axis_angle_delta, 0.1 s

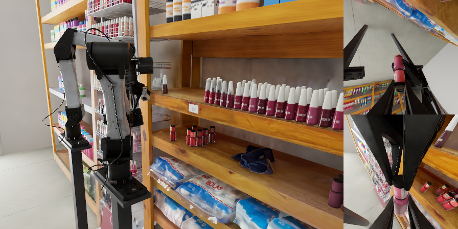R 193 26 128, 67 70 -25, 74 -63 22, 28. L 193 45 179, -19 -41 -89, 36 -87 33, 21. Camera -273 -844 379, 59 78 -23, 80 -60 0

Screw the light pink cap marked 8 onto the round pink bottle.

right position: -1.0 1.5 0.7; rotation: -0.02 0.10 0.99 13.4; gripper: 1.5
left position: -0.8 0.8 -0.1; rotation: 0.27 -0.12 -0.96 11.5; gripper: 0.8
